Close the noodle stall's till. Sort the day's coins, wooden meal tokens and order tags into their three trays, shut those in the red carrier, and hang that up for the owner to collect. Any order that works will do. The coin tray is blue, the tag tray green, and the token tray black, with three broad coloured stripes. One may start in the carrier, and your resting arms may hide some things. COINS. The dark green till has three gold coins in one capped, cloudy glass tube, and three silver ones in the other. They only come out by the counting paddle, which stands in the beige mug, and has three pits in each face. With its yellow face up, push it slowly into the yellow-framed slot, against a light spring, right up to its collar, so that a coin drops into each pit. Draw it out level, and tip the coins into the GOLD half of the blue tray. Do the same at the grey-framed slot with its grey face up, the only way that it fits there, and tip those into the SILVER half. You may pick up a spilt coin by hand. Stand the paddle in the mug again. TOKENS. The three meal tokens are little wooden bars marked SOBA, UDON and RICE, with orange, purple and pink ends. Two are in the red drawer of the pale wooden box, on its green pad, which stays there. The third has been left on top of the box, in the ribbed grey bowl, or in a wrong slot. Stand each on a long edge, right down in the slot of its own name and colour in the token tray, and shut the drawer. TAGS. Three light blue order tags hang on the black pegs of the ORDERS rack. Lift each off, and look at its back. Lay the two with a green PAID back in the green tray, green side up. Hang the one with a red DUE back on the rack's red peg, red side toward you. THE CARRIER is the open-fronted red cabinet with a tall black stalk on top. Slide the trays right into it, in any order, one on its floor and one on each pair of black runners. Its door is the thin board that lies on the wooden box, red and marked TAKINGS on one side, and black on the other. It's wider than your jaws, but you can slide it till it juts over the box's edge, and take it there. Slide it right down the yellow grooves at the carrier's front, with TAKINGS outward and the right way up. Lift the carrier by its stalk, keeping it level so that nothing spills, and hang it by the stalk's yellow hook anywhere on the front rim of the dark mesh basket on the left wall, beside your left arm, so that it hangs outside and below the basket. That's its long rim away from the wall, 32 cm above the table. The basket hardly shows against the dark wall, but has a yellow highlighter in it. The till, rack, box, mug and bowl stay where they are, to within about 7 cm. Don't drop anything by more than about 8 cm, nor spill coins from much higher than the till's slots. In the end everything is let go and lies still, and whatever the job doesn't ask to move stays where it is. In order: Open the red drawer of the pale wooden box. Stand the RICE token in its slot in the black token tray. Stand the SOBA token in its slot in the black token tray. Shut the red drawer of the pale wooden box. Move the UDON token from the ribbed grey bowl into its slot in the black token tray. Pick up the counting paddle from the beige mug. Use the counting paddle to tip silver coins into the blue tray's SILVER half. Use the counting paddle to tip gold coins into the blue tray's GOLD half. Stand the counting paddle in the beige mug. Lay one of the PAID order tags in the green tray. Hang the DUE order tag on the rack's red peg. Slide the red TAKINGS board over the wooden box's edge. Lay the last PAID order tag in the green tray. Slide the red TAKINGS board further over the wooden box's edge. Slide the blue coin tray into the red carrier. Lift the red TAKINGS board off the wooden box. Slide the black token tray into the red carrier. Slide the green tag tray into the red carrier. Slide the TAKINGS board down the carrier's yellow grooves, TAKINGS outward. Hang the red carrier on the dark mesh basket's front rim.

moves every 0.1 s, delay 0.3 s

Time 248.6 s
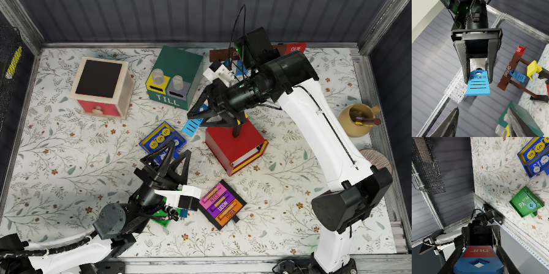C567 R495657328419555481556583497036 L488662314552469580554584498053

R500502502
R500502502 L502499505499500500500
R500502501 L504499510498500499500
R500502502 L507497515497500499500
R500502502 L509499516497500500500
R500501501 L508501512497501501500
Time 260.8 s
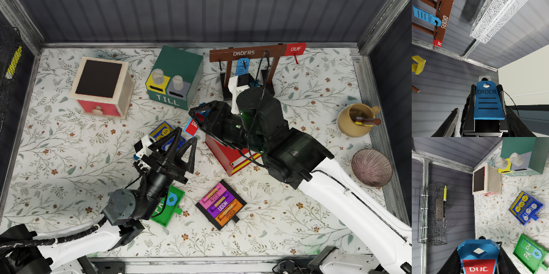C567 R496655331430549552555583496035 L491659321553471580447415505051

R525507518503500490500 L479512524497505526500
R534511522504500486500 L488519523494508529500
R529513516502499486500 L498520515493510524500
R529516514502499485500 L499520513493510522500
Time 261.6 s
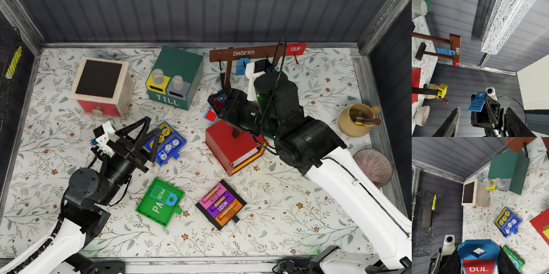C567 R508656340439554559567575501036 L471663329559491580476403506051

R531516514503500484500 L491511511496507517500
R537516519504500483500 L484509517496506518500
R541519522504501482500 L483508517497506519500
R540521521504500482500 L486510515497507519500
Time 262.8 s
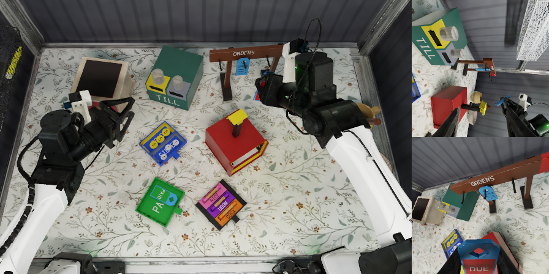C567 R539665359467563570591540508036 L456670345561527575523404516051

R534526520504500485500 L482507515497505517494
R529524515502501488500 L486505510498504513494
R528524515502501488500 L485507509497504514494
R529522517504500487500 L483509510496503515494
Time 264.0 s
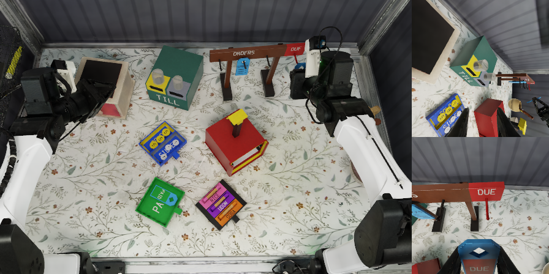C567 R566679376492559580600502509036 L440675360547555569562424518028

R494512513500500501500 L461515523494503528494
R494506509 L460517521493504529494
R495500506 L461517520492504529494
R497498504 L460516520492504529494
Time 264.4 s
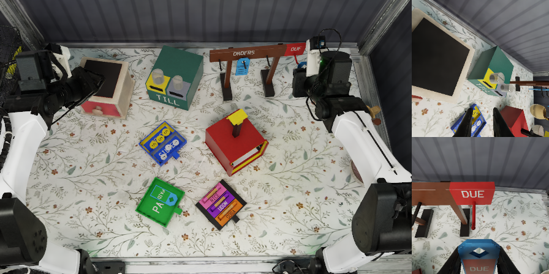C567 R569684381495559581600497508036 L431677369536565567577439518019

R498500503 L460517520492504529495
R498501502 L459517519492503529495
R498502501 L460516518492503529495
R498502501 L470513510492502522495
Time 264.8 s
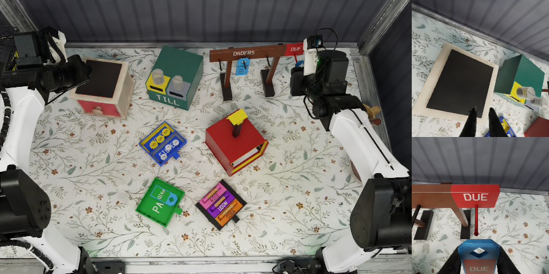C567 R568684382495558581600497509036 L421681378520575564591462516011

R499502500 L472512508493502519500
L475512506493501517500
L475511508494501516500
L481510504494501512500
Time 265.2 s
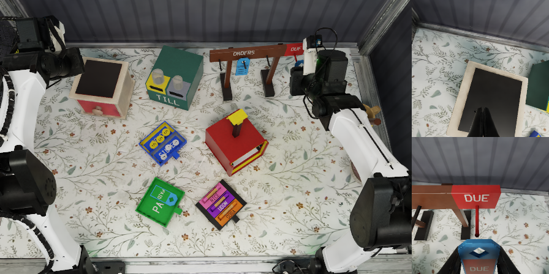C567 R567685382494558581600497509036 L412684386503580561598486514000

L487513500495500507500
L491514497496500504500
L494515497497499502500
L495518498
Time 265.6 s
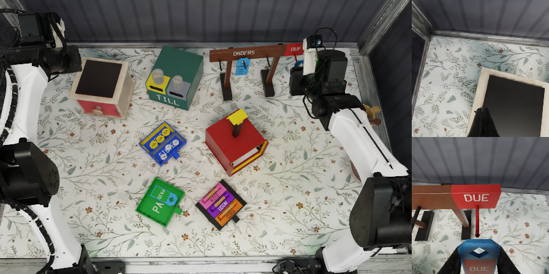C567 R567685382494558581600498508036 L407687389494581559599499512000

L495515498
L496511500
L497511500499499500500
L497514500
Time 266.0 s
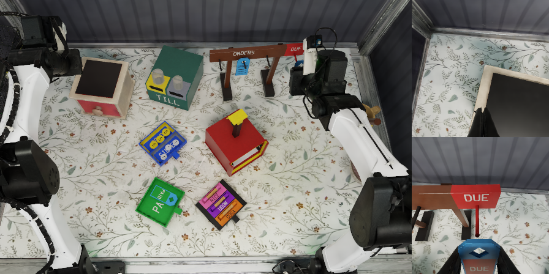C567 R567685382494558581600499508036 L406690389492582557599501512000

L498513499
L498509499
L497507499
L498507498
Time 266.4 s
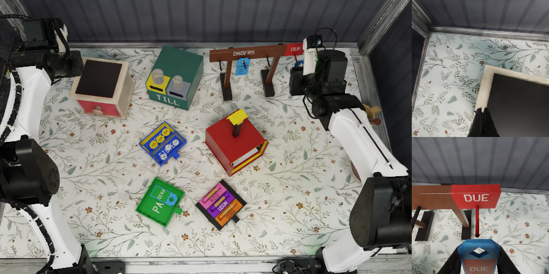C567 R567685382494558581600499508036 L406692389492581557599501512000

L498507498
L498507498
L498506498
L498506498
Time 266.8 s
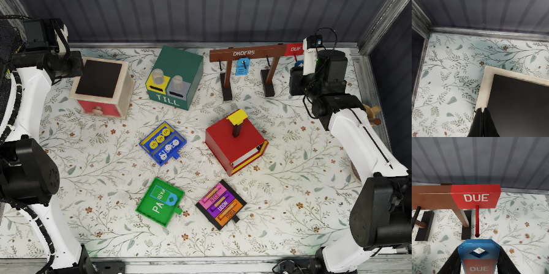C567 R567685382494558581600499508036 L406692390492581558599501512000

L498505498
L498504499
L499502499
hold
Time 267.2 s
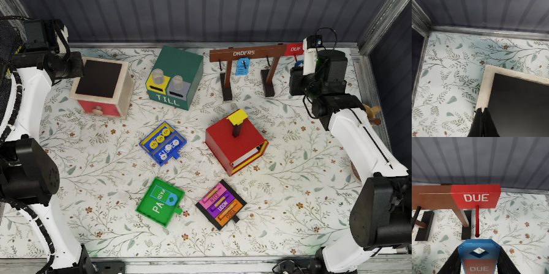C567 R567685382494558581600499508036 L406693389492581557599501512000

hold
hold
R497501502500498500500 L501506501
R494501503501497501500 L501511502
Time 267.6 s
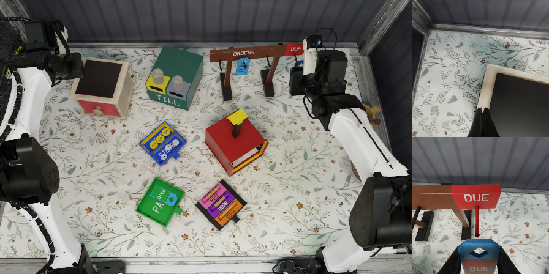C567 R567685382494558581600499508036 L405694389492582557599501512000

R494502506501496502500 L502516503
R495502509502496502500 L502517505501501499500
R495508509501497501500 L501514506
R495512507501497501500 L501510506503501500500
R496510507503498501500 L500507506504500500500
R496508507504498501500 L500505506504500500500
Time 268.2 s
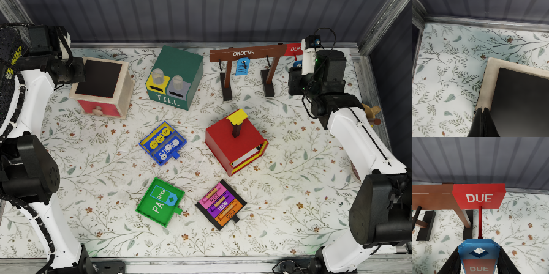C567 R566686383492559581600500510036 L405699388492584554599501512000

R496509507505498501500 L500502506504500500500
R496512506504499502500 L500501504
R496513506505499502500 L501501502
R496511506506499502500 L501501501
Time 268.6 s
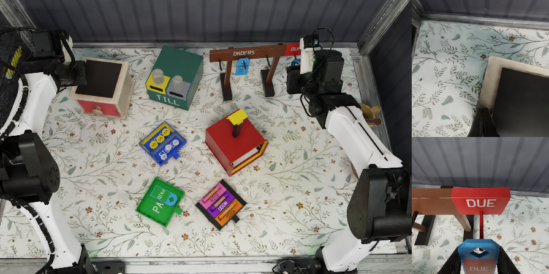C567 R566687386491556582599500510036 L405702389492583555599501513000

R496508508511499503500
R497506510514499504500
R497508508513499503500
R496509506510499503500
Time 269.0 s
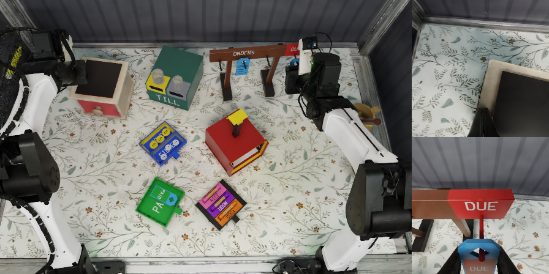C567 R566689388491551585599500510036 L405702390492582557599501513000

R497507503506499502500
R499504502503500501500
R500502502502500500500 L501501498
R501500502502500499500 L501501498
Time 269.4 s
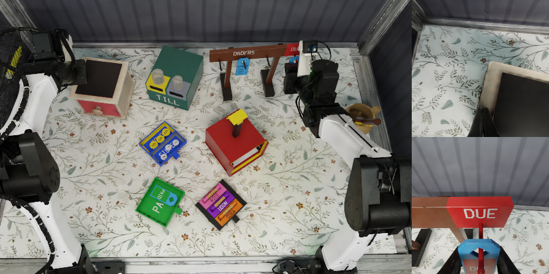C567 R565689391491540591599500510036 L405702390492581557599501513000

R501501502 L500501498
R501502501
R500502501
R500502501 L500501498
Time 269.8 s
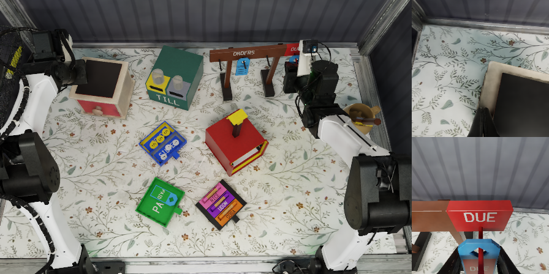C567 R565689391491537592599500510036 L405702390492581557599501513000

R500502501 L500501498
R500502501
R500502501
hold
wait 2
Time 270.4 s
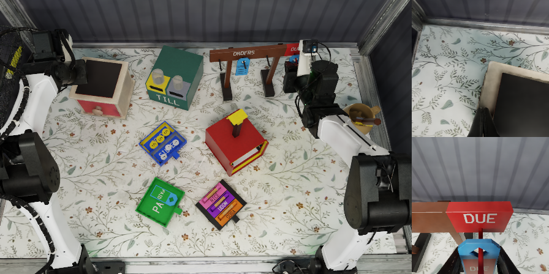C567 R565689392491537592599500510036 L405702390492581557599501513000

hold
R500502499
R500502499
R500503499 L500500498
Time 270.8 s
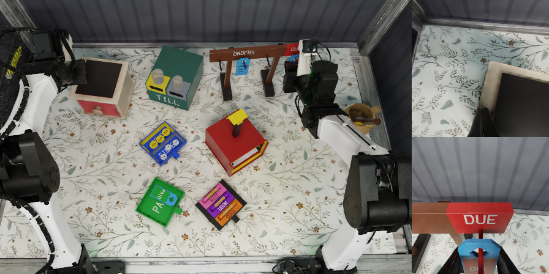C567 R565689392491536593599500510036 L405702390492581558599501513000

R500505499 L500500496
R500505499499500500519 L501501496
R500505499499500500519 L500502496
R500504498499500500512 L500503498
R500504498 L500504498
R500498491 L500504498
R499493483500498500500 L500504498
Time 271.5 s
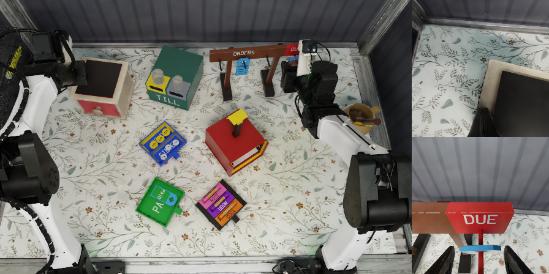C567 R565689392491536593599500510054 L405702390491581558599501513000

R498492469498497500500 L500504498
R496485459497496501500 L500504498
R494480455497496501500 L500504498
R480480465492496501500 L500504498
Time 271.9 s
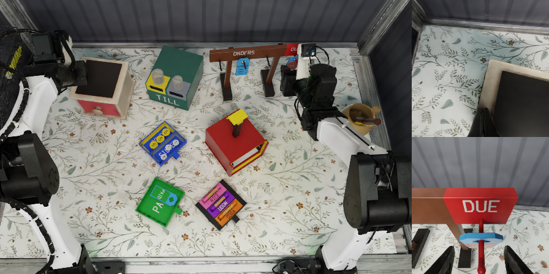C567 R565693389491539592599499510054 L405702390491581558599501513000

R467486474486496501500 L500504498
R470493484486497501500 L500503498
R469498490483500500500 L500504498
R471504493479504498500 L500503498
